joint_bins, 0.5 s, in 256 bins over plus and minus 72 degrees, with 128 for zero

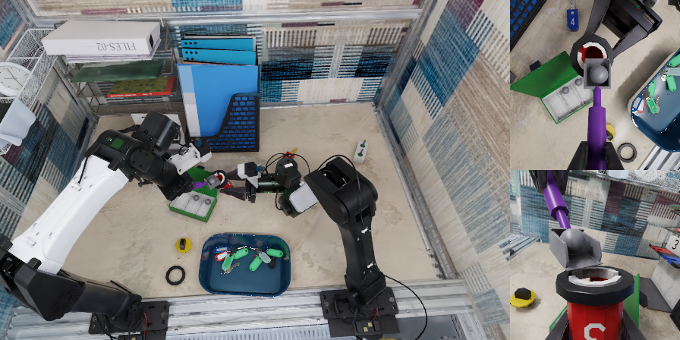R joints 30 120 49 78 -58 -5, 316 44 141, 2 100 5, 98 -3 18, 40. L joints -30 81 88 -75 9 23, 254 128 240, 22 -33 -92, -82 -57 0, 16. Camera -148 -19 889, 56 -3 -83, -6 -100 0

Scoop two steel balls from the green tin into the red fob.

128 128 128 128 128 128 0 127 131 133 124 127 128 0
